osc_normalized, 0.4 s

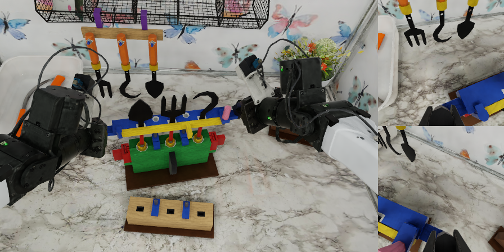R 428 -168 197, 64 41 -65, 54 -84 0, 22. L 367 154 194, 75 -15 -64, -21 -98 -1, 22. Camera 1 -4 698, 59 -7 -80, -3 -100 6

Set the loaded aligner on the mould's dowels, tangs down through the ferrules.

[-0.001, 0.000, -0.046, 0.000, 0.000, 0.000, 1.00, -0.001, 0.000, -0.045, 0.000, 0.000, 0.000, 1.00]
